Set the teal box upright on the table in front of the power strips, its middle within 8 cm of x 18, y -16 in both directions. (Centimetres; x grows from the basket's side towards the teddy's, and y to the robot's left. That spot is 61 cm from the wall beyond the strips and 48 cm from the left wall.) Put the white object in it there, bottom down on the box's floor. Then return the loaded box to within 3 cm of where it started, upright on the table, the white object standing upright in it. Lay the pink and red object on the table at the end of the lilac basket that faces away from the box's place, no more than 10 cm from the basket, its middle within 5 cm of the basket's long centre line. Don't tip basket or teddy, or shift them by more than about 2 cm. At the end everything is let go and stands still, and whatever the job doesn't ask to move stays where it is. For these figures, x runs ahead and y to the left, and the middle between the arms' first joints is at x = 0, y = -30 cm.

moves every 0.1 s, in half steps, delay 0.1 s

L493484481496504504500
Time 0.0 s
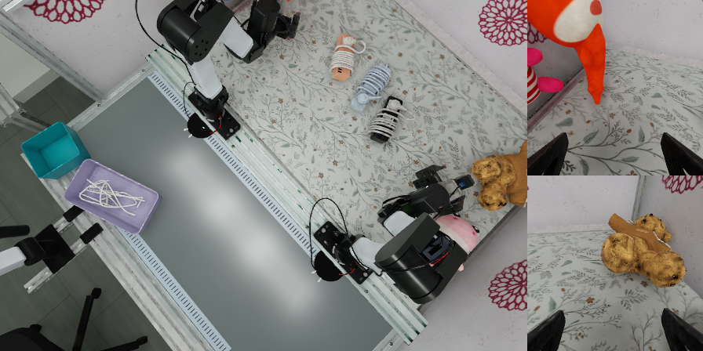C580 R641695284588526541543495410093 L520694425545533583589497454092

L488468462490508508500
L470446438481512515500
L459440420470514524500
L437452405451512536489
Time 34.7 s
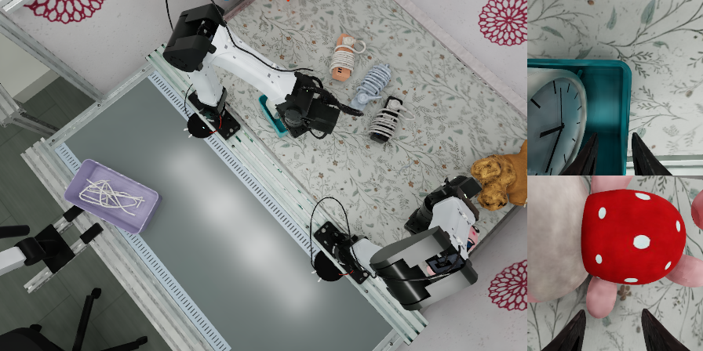C580 R623712248528590466427497432054 L526705331510597520552512415034

R534516496505494494500 L520540496497502492500
R523510502504492496460 L520522496498500493466
R513508504504492498460 L515512498497500494466
R506508505503494500464 L511504499498500496487
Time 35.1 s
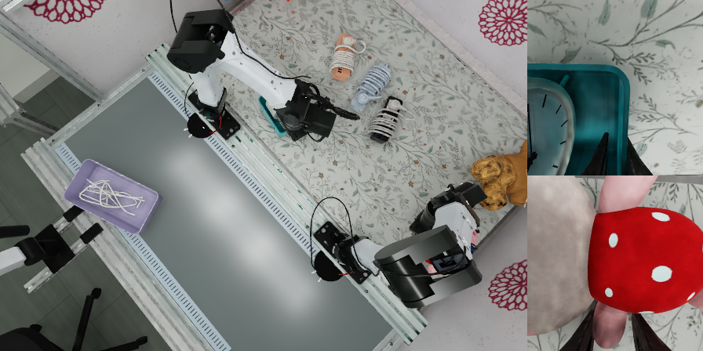C580 R626713247530590468427500431019 L528710330513597519552509415003

R503506506503496500481 L504504501
R503506506503496500482 L504504501
R503506506503496500482 L504504501
R503506506 L503504503
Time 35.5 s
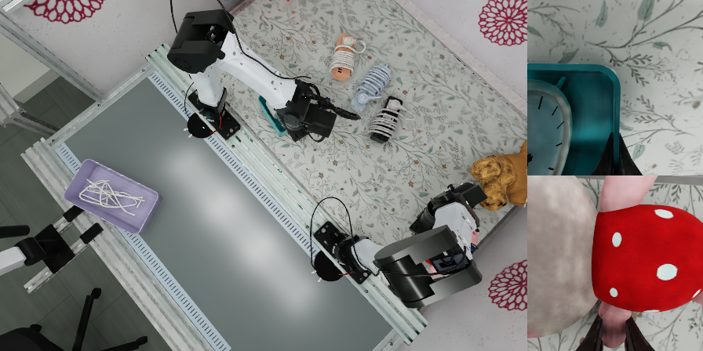C580 R627713247530590468428500431018 L528710330513597519552509415003

R503506506 L503504503
R503506506 L503504503
R502506504 L503504503
R500506503 L503504503
R499504504 L503504503
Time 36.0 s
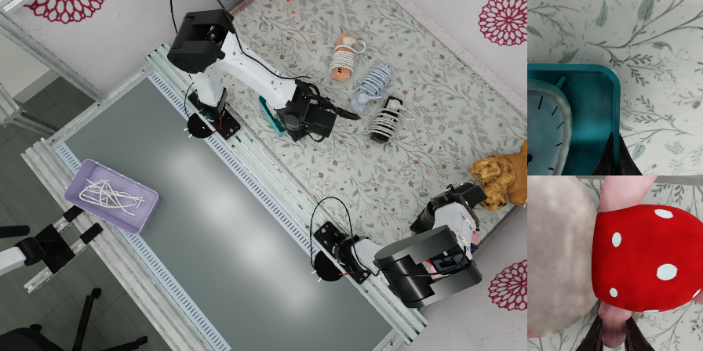C580 R627714247531589468428500430018 L528710330513597519552509415003

R499504504 L503504503
R497504503 L503504503
R497504503 L503504503
R497504503 L503504503
R497504503 L503504503
R497504503 L503504503
R497504503 L503504503
R497502503 L503504503
R497502503 L503504503
R497502503 L503504503
R497502503 L503504503
L503504503
L503504503
L503504503
L503504503
L503504503
R499482501 L502488507
R499464501 L498472511
R497436503 L490454529
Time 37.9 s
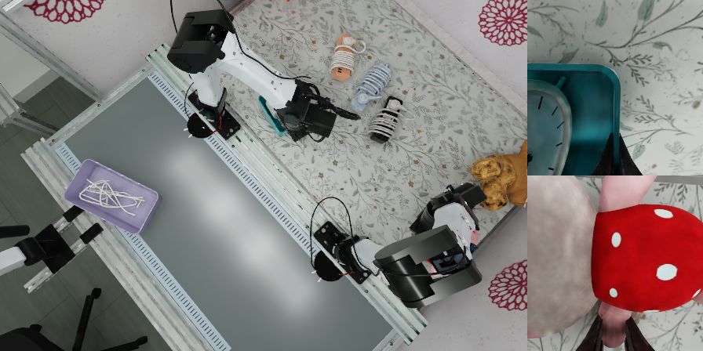C580 R627714248531590469429500430018 L528710330513597518552509415003

R497412506500496500490 L481434545
R498396517498488496490 L462414566
R494392527498482493490 L446404578
R478412548496466496490 L427410596503500503498
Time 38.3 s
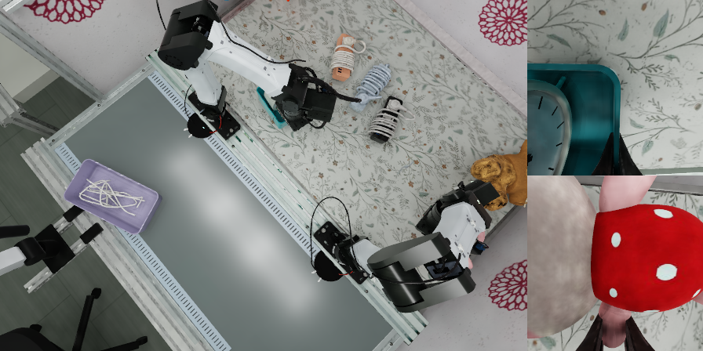C580 R626703251531591473432501426018 L525701339516597517555506417003

R465428563496456496490 L412424606505498507498
R453450576494444495490 L398440610503490508498
R449458586497438492490 L389452607502486510498
R443464589500434492490 L383466599500478508498
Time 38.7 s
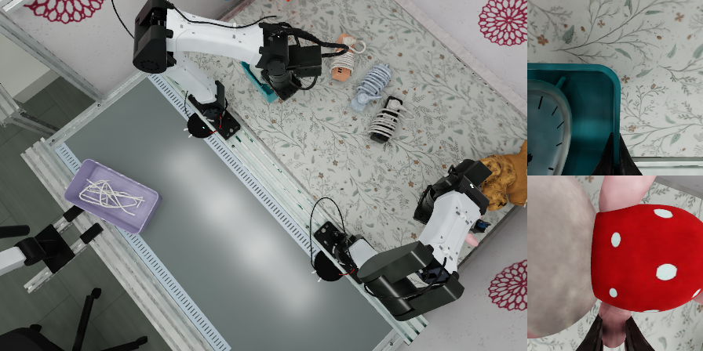C580 R618697264536592482457499410018 L513691358514597520565506424003

R438468587501434490490 L384472595500472508498
R429472579501434490490 L379480582500466506498
R423474573502432491490 L378482573499462504498
R418476563502432491490 L374482556500456503498
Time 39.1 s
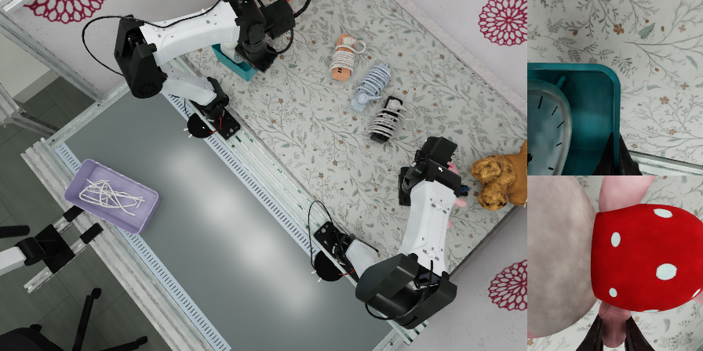C580 R605695278540592498496499400018 L493689375506597522583508445003

R415476561502432491490 L375482546501454501498
R411478554504432493490 L378484530501450501498
R408478548504432493490 L379486523503446500498
R404478537507434493490 L386486513503442500498
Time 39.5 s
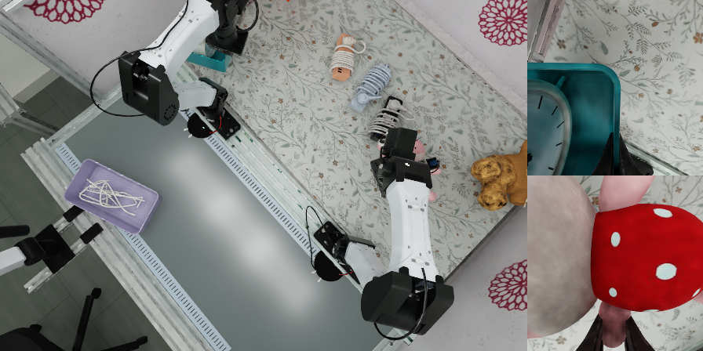C580 R588695287537592513535499406018 L471688381497598521597508478003

R401476532507434493490 L390486505503440500498
R399476522508434494490 L395486494504438501498
R398476518508432494490 L397486485506434500498
R398478508510432495490 L401484472507432501498
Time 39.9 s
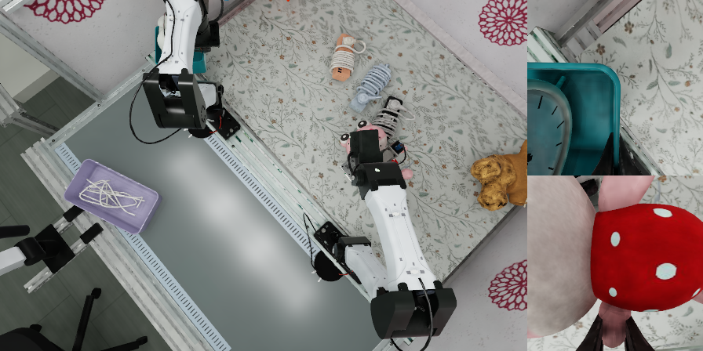C580 R570694290529592526569499427018 L453688381489598516598508519003

R398478502510432495490 L403484464506432503498
R398478494510432498490 L407484451506438503498
R397476488511432499490 L408484441506442503498
R400476479511434499490 L407482429506456505498
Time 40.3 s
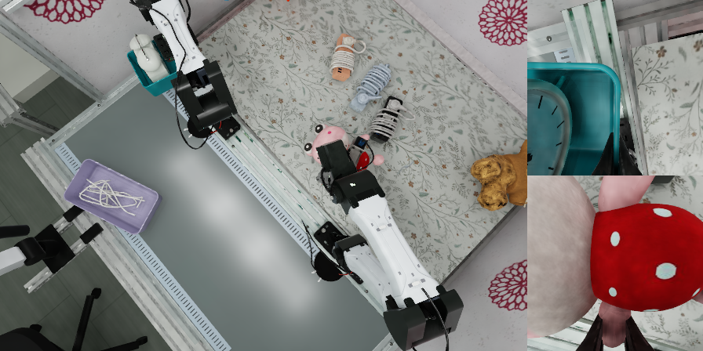C580 R552693288517592535592499460018 L436688372484598509581508559003

R401476472511434499490 L408480422506470505498
R405476465511434502490 L404474418506490508498
R409478458511432502490 L395470419508506510498
R414478449511432502490 L383462421509522514498
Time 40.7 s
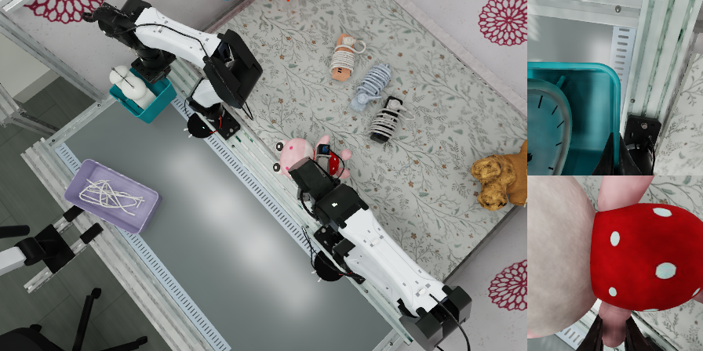C580 R536692280501592539600499498018 L425690354488599504563505578003

R414478443510432504490 L367454423511534521498
R412478442510436504490 L357450419510540525498
R409480439509440505490 L356448415507540528498
R398482443510446507490 L354450414506538529498
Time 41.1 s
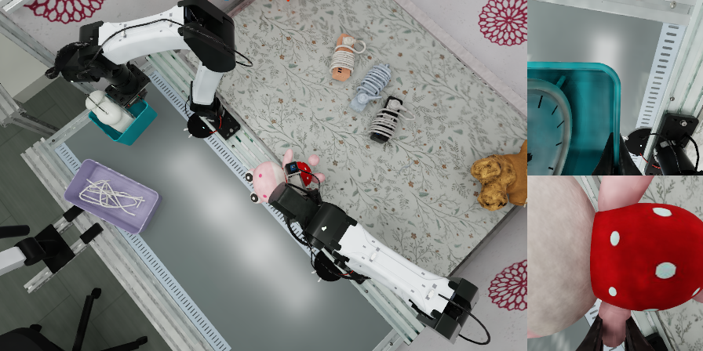C580 R522692269487592536593499537018 L408689338492599508567500574003

R386482448509452508490 L354452414504534528498
R363478457509460511490 L352456425503532527498
R343470465511466518490 L347458434504528525498
R330466467511470521490 L345462454504526525498
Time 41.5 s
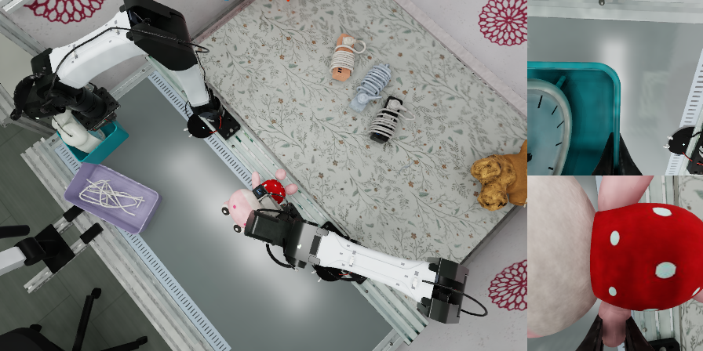C580 R506695257482594529578496562018 L389688323491599509574500567003

R327468467510472522490 L344464467505522524498
R326468466508472521490 L356474486505518521498
R325470463508470521490 L367484498507516519498
R332476461507470519490 L391500507508512518498
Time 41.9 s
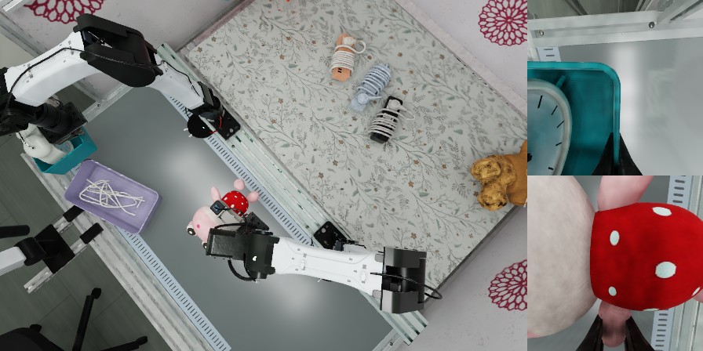C580 R482696250475593525566497575018 L368690315489599510579503561003

R340482463505470518490 L406510515508512518498
R361498471506476517490 L427524515508510518498
R379512479506480517490 L435530512505508521498
R407530489505486515490 L445532510505506524498
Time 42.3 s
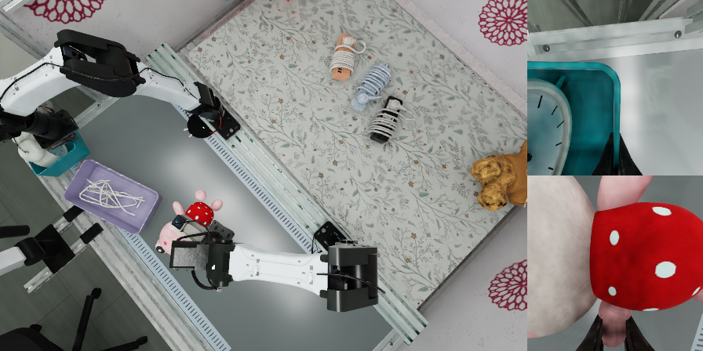C580 R463701244470593521554498584018 L361700316492599511581500559003

R425540497505492515490 L455538511504506522498
R438538503504496517490 L460538512507506519498
R448538507505500518490 L458534511505504521498
R459532506505500518490 L467532513506504517498
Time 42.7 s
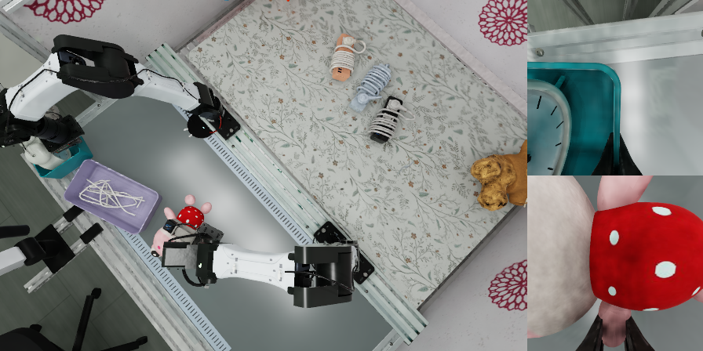C580 R456711244469593519551499586018 L358707315487599510581505558003

R469530507505502515490 L478534515508504510498
R479532505503502508490 L487530515509504505498
R487534505 L492534517507504501498
R497530506 L492532517507504501498
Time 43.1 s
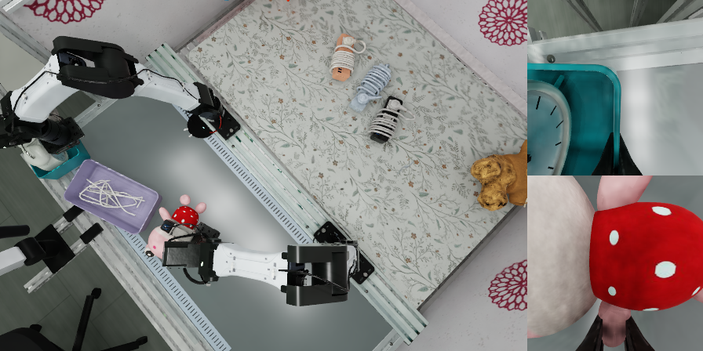C580 R452713244461590520550502586018 L356708315483598510581508558003

R504528504 L492532517507504501498
R509526502503502494490 L492532517507504501498
R509526502503502494490 L492532517507504501498
R509526502503502494490 L492532517508504500498
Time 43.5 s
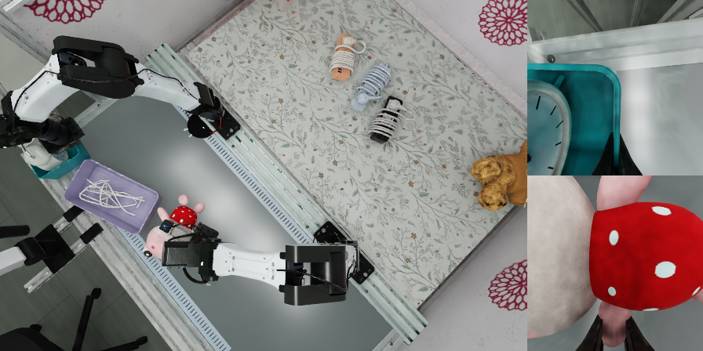C580 R451713244460590520550503586018 L356708315483598510581508558003

R510526504503502494490 L492532517508504500498
R510524504503502494490 L492532517508504500498
R510524504503502494490 L492532517508504500498
R509514502501502493532 L494518513508504500526
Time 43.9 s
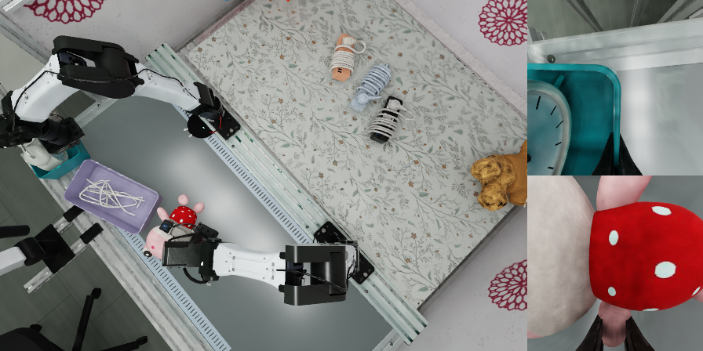C580 R451713244460589520550503586018 L356708315483598510581509558003

R506502503501502493532 L498502509508504500526
R506502503501502493526 L498500509508504500518
R497492503 L498490511509502502500
R494468500504504504500 L498472514509502502500
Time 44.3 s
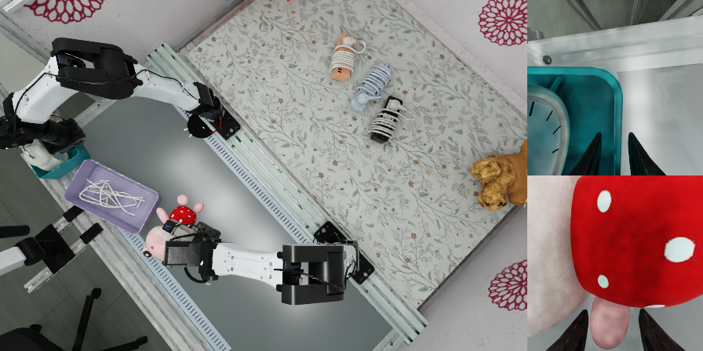C580 R454716243465592519550501587049 L356710315483598510582508557027

R499448499504504504500 L498456514509502502500
R504412493505504507500 L502424518509502502500
R508378491505504510500 L501394520506502505500
R501346493505504513500 L510372525507502507500
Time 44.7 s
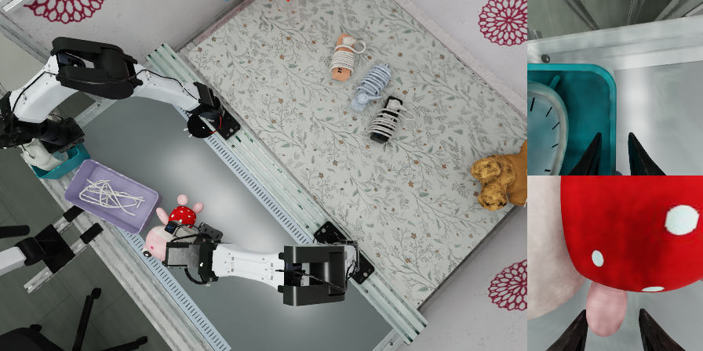C580 R457713242469593519549499587049 L356706315485598511582506557027

R493330499505506515500 L520358529507502507500
R493352505505508513500 L526370531506502505500
R503382506505508507500 L526388534507502504500
R510424507504508501500 L523426531509502502500
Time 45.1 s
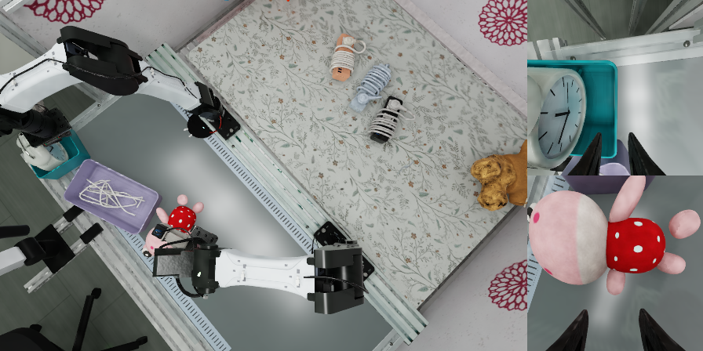C580 R455693241464591518548502587049 L358690316482598510582509557027

R509450505506506503500 L517452526508500500500
R503460506506506505500 L510466522509500502500
R497460506506506508500 L502466518507500504500
R495460506505506510500 L498464517507500507500
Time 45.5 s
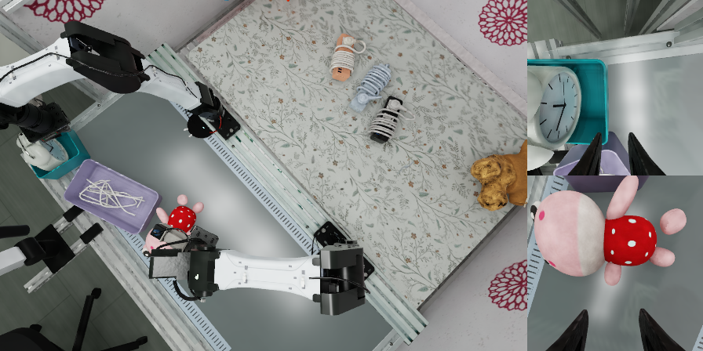C580 R457691241467593518548500587049 L360688317485598511582506557027

R492458506505506513500 L495464517506500508500
R489458506505506513500 L495466517506500508500
R489458506505506513500 L495466517506500508500
R489456506505506513500 L495466517506500508500
R489456506505506513500 L495466517506500508500
R488456508506506514500 L495466517506500508500
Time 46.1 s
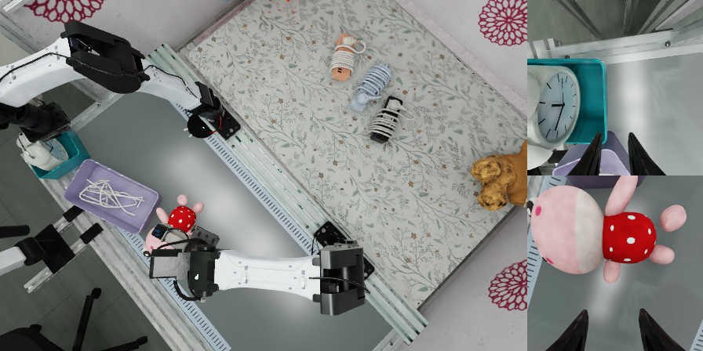C580 R458692241468593518548499587049 L361688317486598511582506557027

R486456506506506514500 L494466516506500508500
R486456506505506515500 L495472514506500508500
R486456506505506515500 L496482510504500504500
R486456506506506514500 L499494507
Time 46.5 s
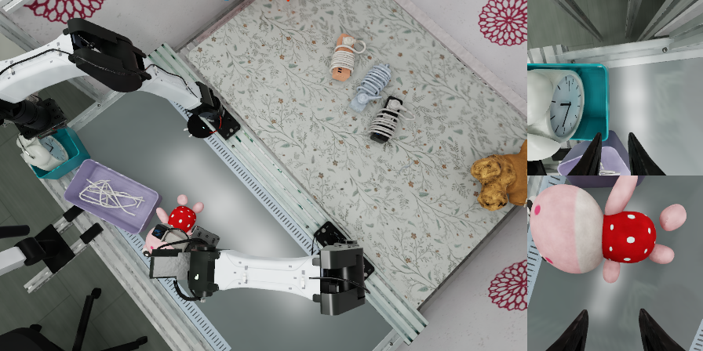C580 R458692241468593518548499587049 L360684318482598512582508557027

R486456506505506515500 L500498506
R486456506505506515500 L499500504
R486456506506506514500 L499502504
R486456506506506514500 L497502506
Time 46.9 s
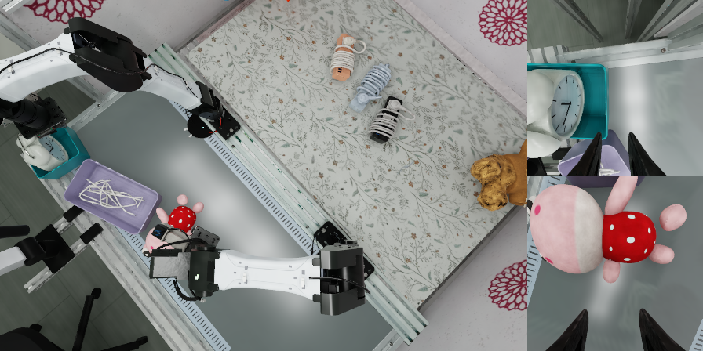C580 R458691241468593518549499587049 L360684318482598512582507557027

R486456506505506515500 L497502506
R486456506505506515500 L497502506
R486456506505506515500 L497502506
R486456506506506514500 L497502506
R486456506506506514500 L499502504
R486458506505506513500 L497502503
R486460506505506513500
R488460508505506513500
R489462506505506513500
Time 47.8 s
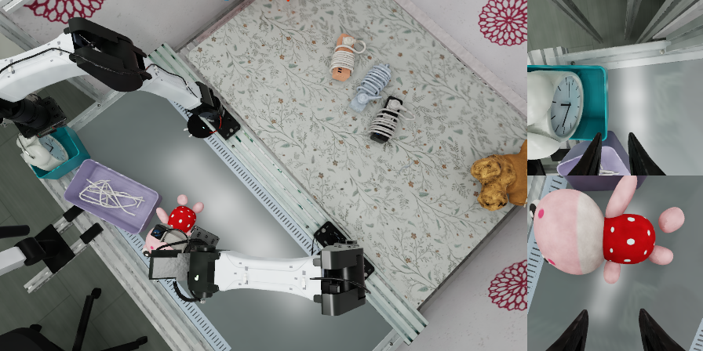C580 R457691241468593519549499587049 L360684319482598513582507557027

R489464506505506513500
R489464506505506513500
R489464506505506513500
R489464506503506511500
R489464506503504511500
R489464506503504511500
R489464506503504511500
R489464506505504513500
R489464506505504513500
R489466506503504511500
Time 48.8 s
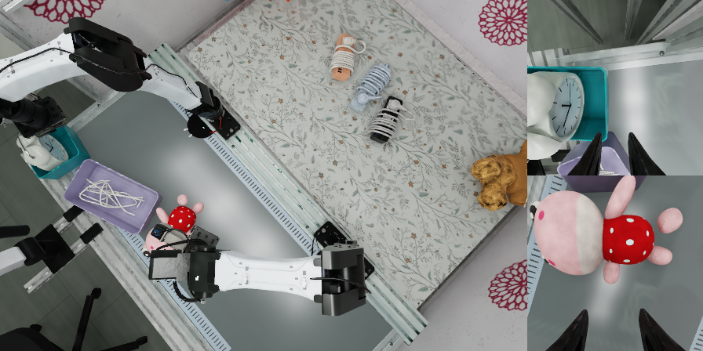C580 R457690241467592519549499587049 L360683319482597513582507557027

R490472505503504508500
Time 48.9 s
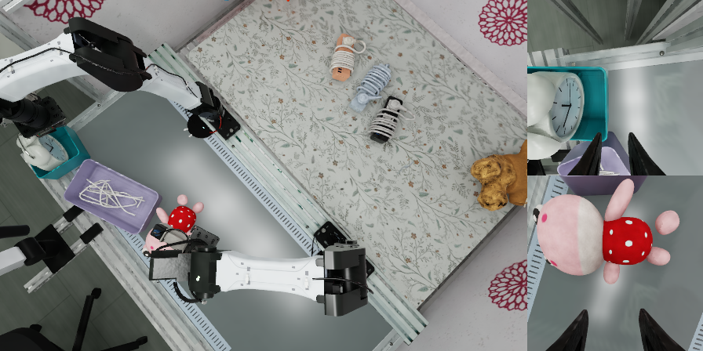C580 R457689241466592519549500587049 L360683319482597513582507557027

done
